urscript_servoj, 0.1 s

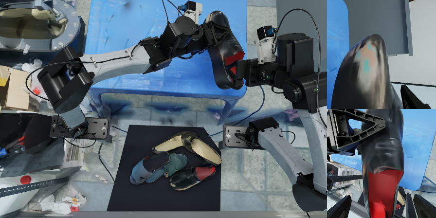R joints 18 47 61 -69 -16 11, 175 -205 737, 44 44 -78, 29 -90 -34, 92. L joints -56 102 67 17 5 -74, 289 -146 704, 45 -83 -32, -7 -39 92, 60. Camera -104 4 1455, 20 1 -98, 6 -100 0
servoj([0.3117, 0.8225, 1.0662, -1.2027, -0.2837, 0.1887]) # right
rq_move(0) # right
servoj([-0.9771, 1.7818, 1.1627, 0.2931, 0.0954, -1.2915]) # left
rq_move(90) # left

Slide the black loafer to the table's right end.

servoj([0.3151, 0.8262, 1.0326, -1.1874, -0.2911, 0.1989]) # right
rq_move(197) # left
